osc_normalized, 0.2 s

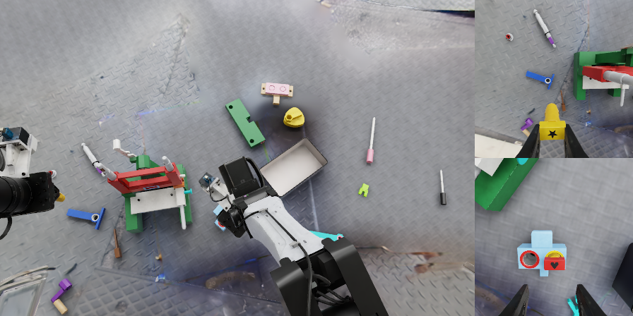R 320 -106 87, 20 13 -97, 56 -83 0, 50. L 423 241 266, 26 -6 -96, -14 -99 2, 25. Camera 165 -64 875, 34 -10 -93, -29 -96 0

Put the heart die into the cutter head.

[0.005, 0.010, -0.047, -0.014, 0.005, 0.003, -0.05, 0.000, 0.000, 0.000, 0.000, 0.000, 0.000, 1.00]
